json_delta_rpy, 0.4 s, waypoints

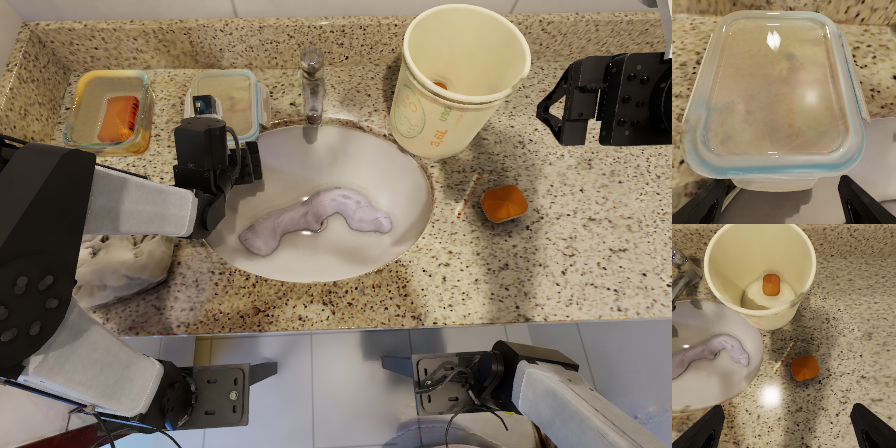R 265 -266 300, 58 -1 -81, -1 -100 1, 90. L 417 178 14, 79 5 -62, 6 -100 0, 84. Camera 54 3 564, 35 -4 -94, -5 -100 2

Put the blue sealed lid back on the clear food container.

{"right": {"rotation": {"roll": 0.0, "pitch": 0.1, "yaw": 0.0}}, "left": {"position": {"x": 4.0, "y": 2.1, "z": -7.8}, "rotation": {"roll": 0.2, "pitch": 1.0, "yaw": 0.0}}}
